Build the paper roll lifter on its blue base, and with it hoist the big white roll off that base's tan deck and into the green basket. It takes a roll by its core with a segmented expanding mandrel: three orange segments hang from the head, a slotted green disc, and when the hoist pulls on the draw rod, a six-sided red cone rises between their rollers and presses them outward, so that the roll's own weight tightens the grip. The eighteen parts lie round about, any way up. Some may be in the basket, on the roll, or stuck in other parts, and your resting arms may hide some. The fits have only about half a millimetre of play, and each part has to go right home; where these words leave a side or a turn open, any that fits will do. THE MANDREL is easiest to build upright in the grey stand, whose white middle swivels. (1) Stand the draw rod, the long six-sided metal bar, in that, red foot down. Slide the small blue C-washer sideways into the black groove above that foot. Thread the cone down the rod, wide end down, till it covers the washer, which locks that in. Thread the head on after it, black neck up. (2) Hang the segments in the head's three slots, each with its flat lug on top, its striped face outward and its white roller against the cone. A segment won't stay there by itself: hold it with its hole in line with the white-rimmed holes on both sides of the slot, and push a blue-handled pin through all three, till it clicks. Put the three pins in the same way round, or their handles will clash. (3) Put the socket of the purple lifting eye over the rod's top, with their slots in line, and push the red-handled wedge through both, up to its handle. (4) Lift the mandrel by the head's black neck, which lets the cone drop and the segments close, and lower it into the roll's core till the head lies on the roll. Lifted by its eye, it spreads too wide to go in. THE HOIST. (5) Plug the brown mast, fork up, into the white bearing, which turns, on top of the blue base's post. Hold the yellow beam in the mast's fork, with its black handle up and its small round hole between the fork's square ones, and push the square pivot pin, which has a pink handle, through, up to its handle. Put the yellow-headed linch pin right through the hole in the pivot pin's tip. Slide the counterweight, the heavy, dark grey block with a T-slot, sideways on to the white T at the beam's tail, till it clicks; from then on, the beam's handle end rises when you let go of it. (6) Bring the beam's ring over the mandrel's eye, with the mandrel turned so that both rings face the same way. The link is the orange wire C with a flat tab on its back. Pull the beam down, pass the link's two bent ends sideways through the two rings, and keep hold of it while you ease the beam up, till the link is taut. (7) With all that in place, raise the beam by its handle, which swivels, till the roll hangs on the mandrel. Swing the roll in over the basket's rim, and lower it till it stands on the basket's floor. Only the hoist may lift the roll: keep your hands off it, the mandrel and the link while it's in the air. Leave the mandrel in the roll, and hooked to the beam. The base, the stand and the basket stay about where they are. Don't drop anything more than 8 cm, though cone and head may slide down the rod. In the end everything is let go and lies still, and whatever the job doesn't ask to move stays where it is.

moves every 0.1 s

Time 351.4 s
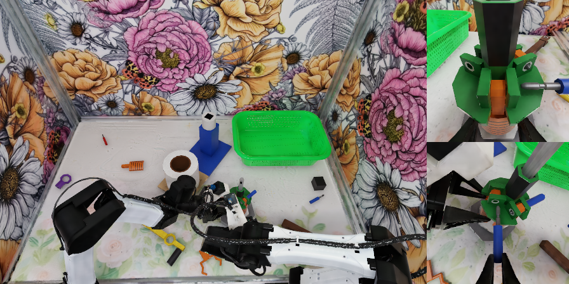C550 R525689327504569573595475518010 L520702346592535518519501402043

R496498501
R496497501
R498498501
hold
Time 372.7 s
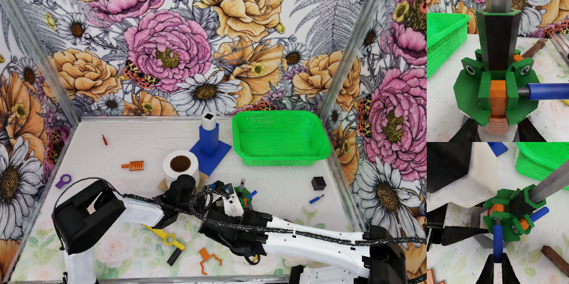C550 R524688332505572570595476518010 L521700346593533517518500402043

L498502502
L498502502
L498502502
L498502502
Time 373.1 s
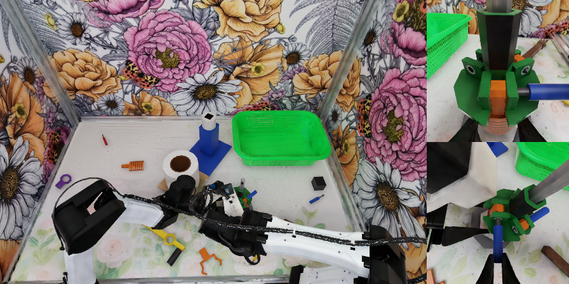C550 R524688332505572570595476518010 L521700346593533518519500402043

L498502502
L498502502
L498502502
L498502502
L498502502
L498502502
L498502501
L499502501
L499502501
L499502501
L499502501
L499502501
hold
R500500501
R500500502
R500500504
R500500505
R500500506
R500501507
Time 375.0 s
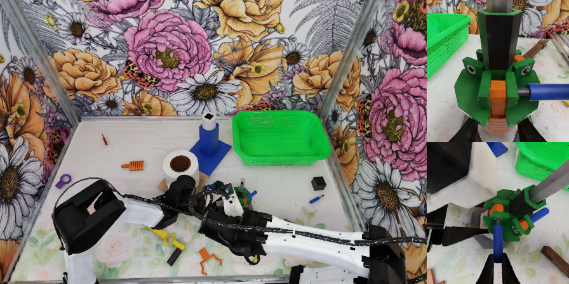C550 R524688332505571570595476518010 L521700346593533518519500402043

R499501507
R499501507
R499501506 L500502498
R499501506 L500501498
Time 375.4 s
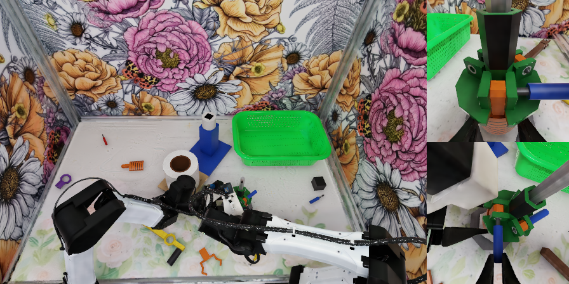C550 R524688333505571570595475519010 L521700346592533519520501402043

R499501505 L500501498
R499501505 L500501498
R499501504 L500501498
R499501502 L500501498
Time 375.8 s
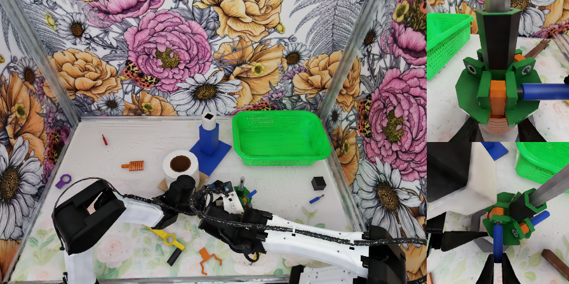C550 R523688334504571570595476519010 L521700347592533519520501402043

L499502498
L500501498
L500501498
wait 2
R500501501
R500502502499500499491
R501502502
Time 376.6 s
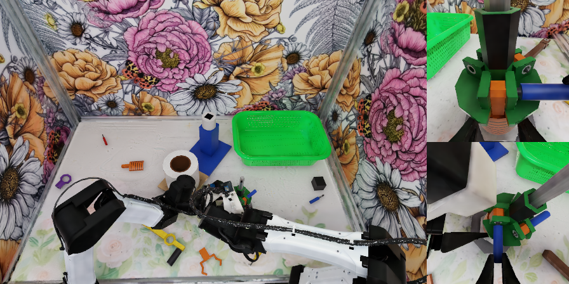C550 R523688334504571570595476518010 L521701347592533519520500402043

R501503503
R501503502
R501503501
R501503500
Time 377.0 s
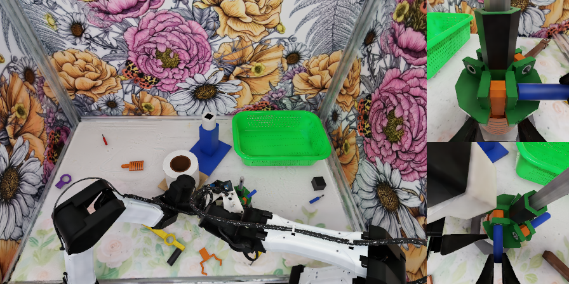C550 R523688335504571570595476519010 L521701347592533519520500402043

R501503500
R501503500
R501503500
R501503500
R501503500
R501503500
R502503500498500499491
R502504500
R502504500
R502504500
R501504500
R501504500
R502504500
R502504500
R501504500
R501504500
R502504500
R501504500
R501503500
R499503499
R498503500498500501491
R498502500
R497500501
R499500501
R500500502499501500491
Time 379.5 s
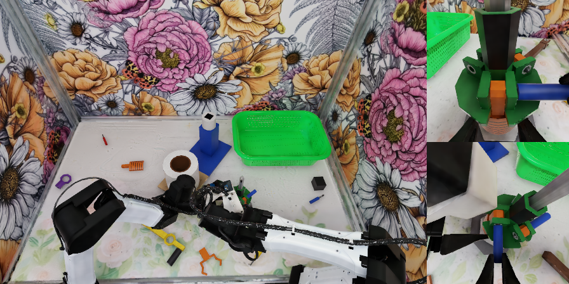C550 R523688335504571570595476519010 L520701347592533519520500402043

R502501501
R503502500498501498491
R504504499498501497491
R505505498497500497491
R504506498497500497491
R504506498497500497491
R504506498497500497491
R504506498497500497491
R504506498497500497491
R504506498497500497491
R504506498497500497491
R504506498497500497491
R504506498497500497491
R504505497497500497524 L500499499501501501523
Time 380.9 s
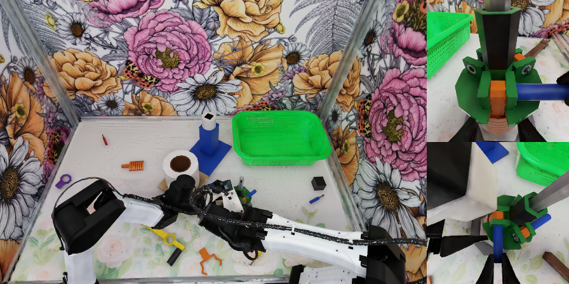C550 R523688335504571570595476519012 L520701346592533519520500402044

R504505495497500497524 L499498500501501501523
R504505495497500497518 L500498500501500500521
R504503493497499497500 L502487505504499496500
R504503493497499498500 L504481508506499493500
